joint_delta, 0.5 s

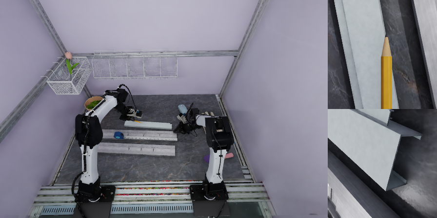R joints 5 117 68 -31 -51 2, 367 -142 31, 6 78 -62, 15 -62 -77, 0. L joints -13 127 113 -70 20 93, 429 145 92, 0 -37 -93, -96 26 -11, 6. Camera -123 -58 877, 63 -1 -77, -1 -100 0

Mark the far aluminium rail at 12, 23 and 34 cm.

R503504496492522499500 L506560534522642403494
